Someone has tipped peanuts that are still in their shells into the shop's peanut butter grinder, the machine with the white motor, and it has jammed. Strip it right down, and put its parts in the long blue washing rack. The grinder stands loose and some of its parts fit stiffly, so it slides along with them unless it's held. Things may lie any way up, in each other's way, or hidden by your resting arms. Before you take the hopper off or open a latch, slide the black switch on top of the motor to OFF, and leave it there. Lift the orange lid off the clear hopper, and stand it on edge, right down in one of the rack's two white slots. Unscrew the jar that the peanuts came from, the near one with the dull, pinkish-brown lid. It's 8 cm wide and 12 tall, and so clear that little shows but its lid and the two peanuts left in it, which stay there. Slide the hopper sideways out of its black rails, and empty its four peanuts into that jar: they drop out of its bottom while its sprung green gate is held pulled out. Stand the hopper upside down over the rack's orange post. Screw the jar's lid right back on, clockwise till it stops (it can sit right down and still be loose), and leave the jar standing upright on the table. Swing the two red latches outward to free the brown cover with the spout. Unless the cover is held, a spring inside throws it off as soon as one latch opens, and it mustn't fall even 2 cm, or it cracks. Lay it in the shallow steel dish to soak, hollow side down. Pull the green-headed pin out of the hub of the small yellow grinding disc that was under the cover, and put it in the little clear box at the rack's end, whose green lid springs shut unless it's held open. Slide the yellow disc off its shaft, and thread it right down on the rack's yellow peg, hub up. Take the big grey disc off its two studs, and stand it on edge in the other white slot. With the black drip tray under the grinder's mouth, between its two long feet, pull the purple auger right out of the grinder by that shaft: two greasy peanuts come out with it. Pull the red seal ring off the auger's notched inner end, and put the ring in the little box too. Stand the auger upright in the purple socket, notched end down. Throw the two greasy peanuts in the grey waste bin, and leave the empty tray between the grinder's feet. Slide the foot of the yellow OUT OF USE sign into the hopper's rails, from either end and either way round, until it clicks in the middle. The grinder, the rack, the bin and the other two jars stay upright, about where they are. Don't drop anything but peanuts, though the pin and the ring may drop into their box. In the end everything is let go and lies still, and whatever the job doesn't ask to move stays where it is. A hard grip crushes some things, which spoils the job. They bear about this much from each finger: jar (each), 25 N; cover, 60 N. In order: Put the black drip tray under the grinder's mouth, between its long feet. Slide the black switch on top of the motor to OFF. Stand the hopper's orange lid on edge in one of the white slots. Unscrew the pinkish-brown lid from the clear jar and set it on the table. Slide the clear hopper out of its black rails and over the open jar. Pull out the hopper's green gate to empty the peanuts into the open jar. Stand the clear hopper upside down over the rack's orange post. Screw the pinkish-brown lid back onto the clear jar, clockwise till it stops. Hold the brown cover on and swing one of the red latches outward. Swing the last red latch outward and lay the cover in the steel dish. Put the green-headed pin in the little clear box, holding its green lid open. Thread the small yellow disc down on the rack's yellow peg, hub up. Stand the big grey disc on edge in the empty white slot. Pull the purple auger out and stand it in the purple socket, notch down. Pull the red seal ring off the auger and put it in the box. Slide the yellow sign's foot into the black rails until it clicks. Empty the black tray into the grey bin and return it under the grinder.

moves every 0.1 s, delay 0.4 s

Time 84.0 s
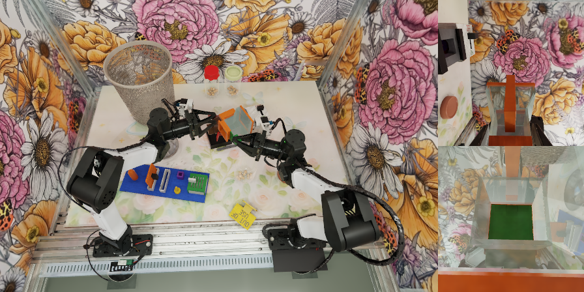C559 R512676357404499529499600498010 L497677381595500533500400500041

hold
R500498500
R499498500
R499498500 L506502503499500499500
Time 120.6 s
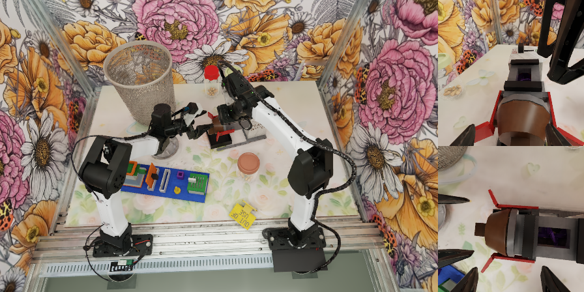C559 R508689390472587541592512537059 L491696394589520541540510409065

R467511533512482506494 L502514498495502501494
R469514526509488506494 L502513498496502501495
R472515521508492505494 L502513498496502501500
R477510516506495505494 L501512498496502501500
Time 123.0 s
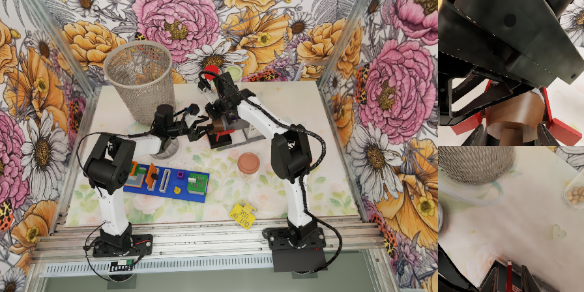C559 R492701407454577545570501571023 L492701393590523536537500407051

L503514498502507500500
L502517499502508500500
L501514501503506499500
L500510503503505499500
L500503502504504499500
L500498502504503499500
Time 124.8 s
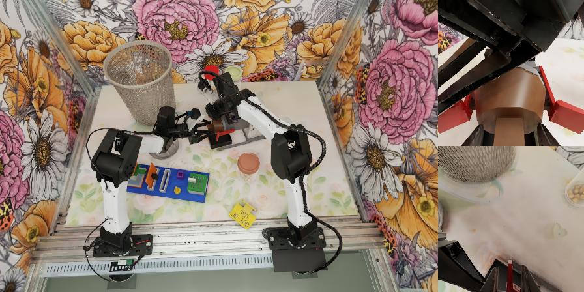C559 R492702407454577544570501571023 L493709393593523527528501404051

L500501500499499500486
L499501500499499500486
L499501500499499500486
L499501500499499500486
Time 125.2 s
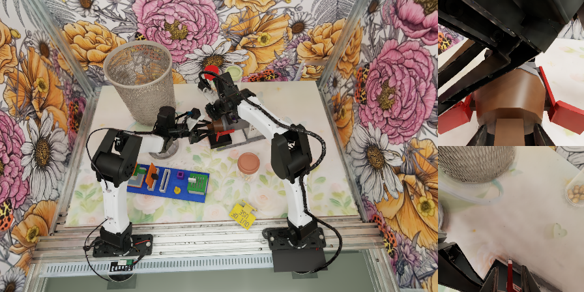C559 R492701407454577544570501571023 L493708393594523527528501404040

L499501500499500500487
L500501499500500500487
L500501500500500500493
L500501500500500500493
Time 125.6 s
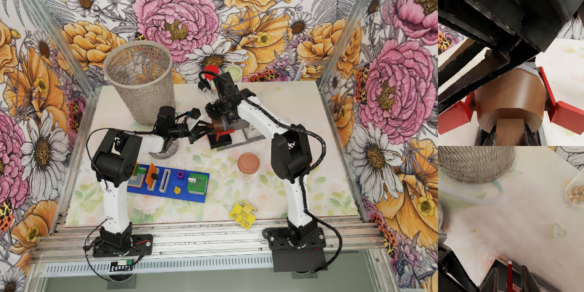C559 R492701407454577544570501571023 L493709394593523527528501404023

L500501500500500500493
hold
R501507499497500498500
R502515497495500496500
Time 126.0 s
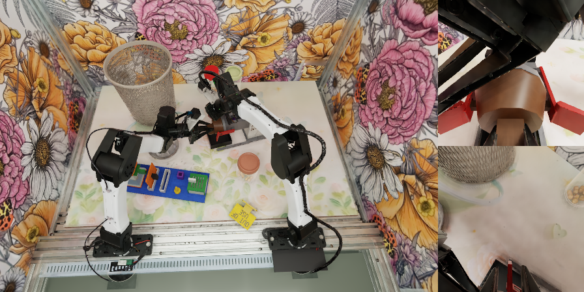C559 R492701407454577544570501571023 L493709394593523527528501404022

R501520497493500494500
R502524497492500493500
R500520499494500494500
R500516500495500495500
R501510499497500496500
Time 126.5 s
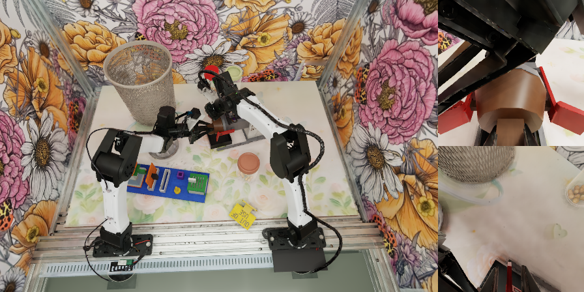C559 R492703407455579542570502571023 L493709394593523527528501404022

R502506498
R503504497
R503503498
R502503498
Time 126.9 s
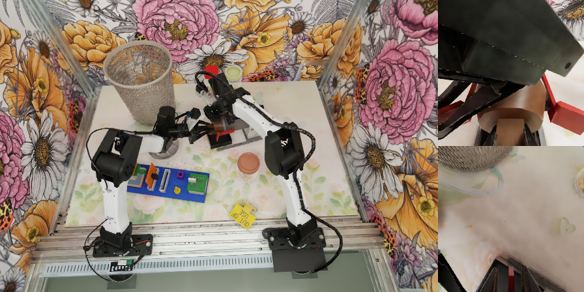C559 R491708408459583538570502571023 L493709394594523527528501404022

R502502498
R502502498
R501502499
hold
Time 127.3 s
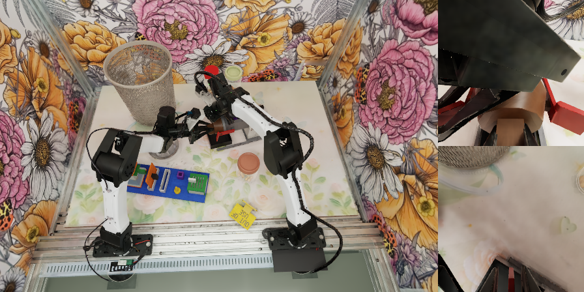C559 R491708408460583538570502571023 L493709394594523527528501404022

hold
R504500507501501501500
R508498514502502502500
R507497522504505504500
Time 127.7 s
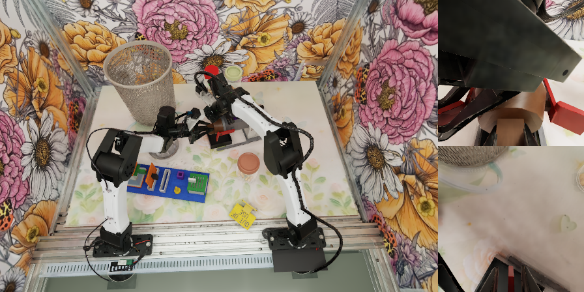C559 R491709407460584538571502571023 L493709394594523527528501404022

R505496528506508505500
R506496532507510506500
R506495532507510507500
R509493534508511507500
R513492536509511507500
R518492537510512506500
R523492537510513505500
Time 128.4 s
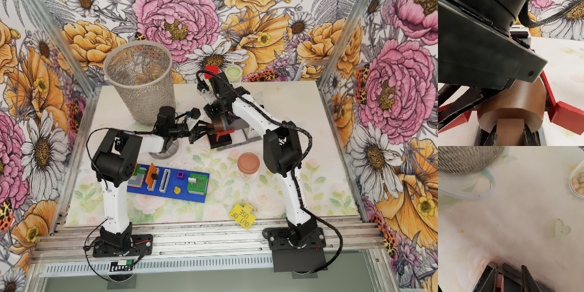C559 R491709412459582541573502568023 L493709394594523527528501404022

R526495533508512504500
R529498528506512502500
R529494519503510500500
R528491510500509499500
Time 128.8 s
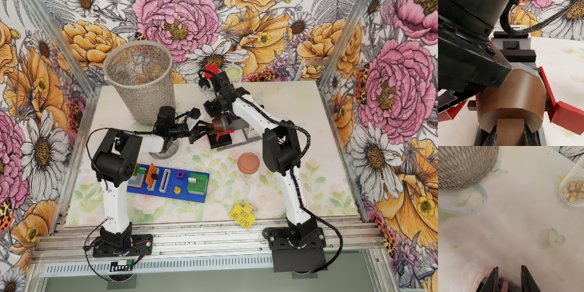C559 R491709418457577547577504564023 L493708394594523527528501404022

R526479504500511498500
R525466499500514498500
R524456483503522498500
R522447468505530499500
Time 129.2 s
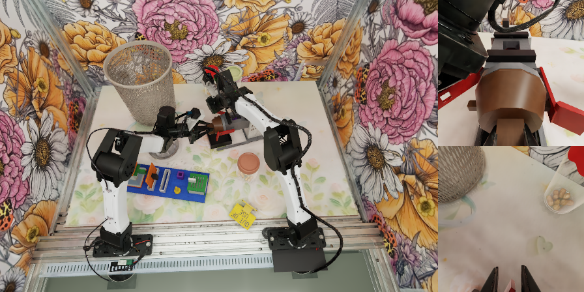C559 R494708422458574552580504560023 L493708394594522527528501404022

R518449454508533500500
R511456449511533502500
R507474447511531505500
R507486450512531506500
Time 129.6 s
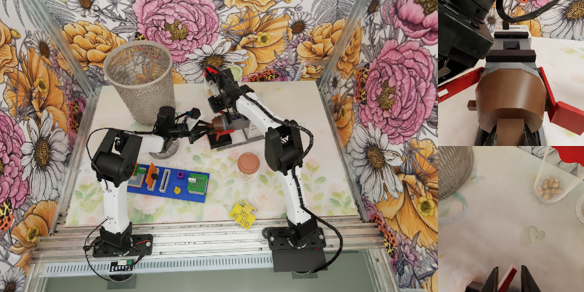C559 R499704417469578555588502548023 L493708394594522527528501404022

R507492456514528508500
R506492460515526509500
R505494468515521510500
R504496475514517509500
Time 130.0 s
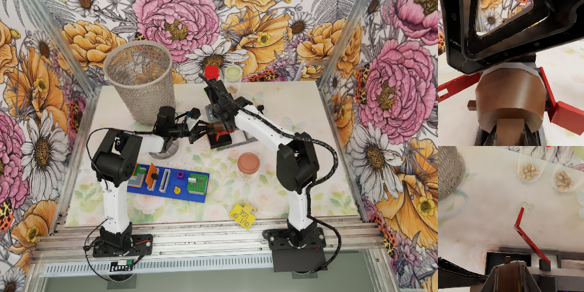C559 R498696400483575564596498528023 L493708394594522527528501404022

R506499486511512507500
R506501493508508505500
R506495500507506505500
R505489502506505505500
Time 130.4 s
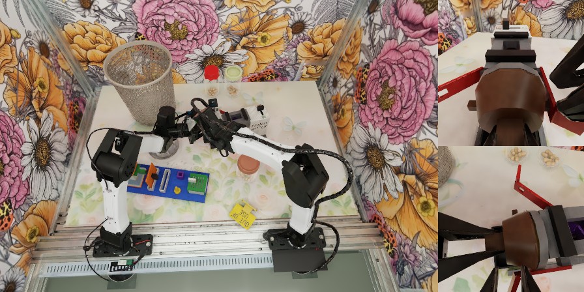C559 R498701383494570572599498511023 L493708394594522527528501404022

R503486503506504505500
R503486502505503504500
R504486502505503504500
R504487501505503503500
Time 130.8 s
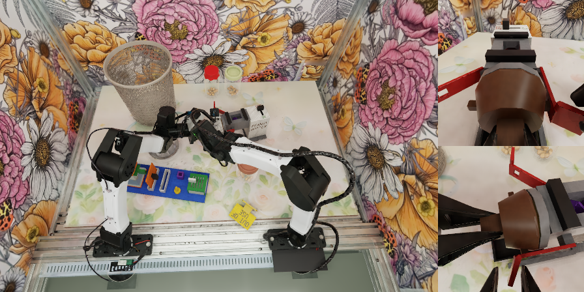C559 R498705380497567574600498506023 L493708394594522527528501404022

R503489501504503503500
R502493501503502502500
hold
hold
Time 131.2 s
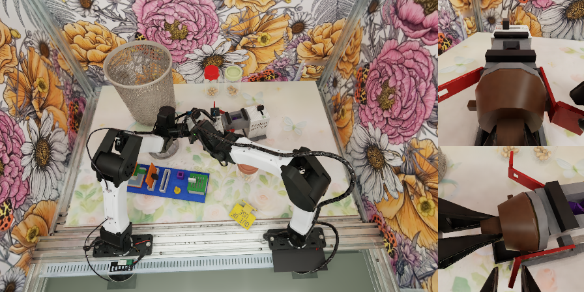C559 R499703380497565576600500504023 L493708394594522527528501404022

hold
hold
hold
R501508500496502500500
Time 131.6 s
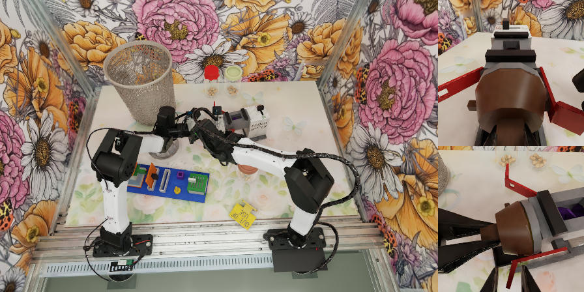C559 R499701381497563578600502502023 L493708394594522527528501404022

R502515500493504500500
R503519501491505500500
R501523503490505499500
R498522504490503499500
R496521505491502500500
R499514502493495500500
